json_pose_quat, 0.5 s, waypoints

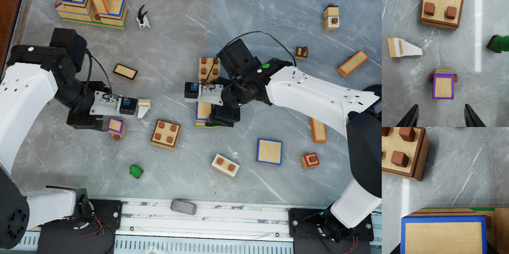R 269 -1 45, -1 48 -88, 100 0 -1, 65. L 218 248 102, -2 -26 -97, -100 9 0, 53. Camera -30 42 792, 32 0 -95, 4 -100 1
{"right": {"position": [0.269, -0.001, 0.045], "rotation": [0.179, -0.685, -0.685, -0.173], "gripper": 0.065}, "left": {"position": [0.218, 0.248, 0.102], "rotation": [0.096, 0.668, -0.732, 0.089], "gripper": 0.053}}

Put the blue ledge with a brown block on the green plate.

{"right": {"position": [0.265, -0.002, 0.043], "rotation": [0.184, -0.686, -0.684, -0.165], "gripper": 0.082}, "left": {"rotation": [0.096, 0.670, -0.731, 0.088]}}
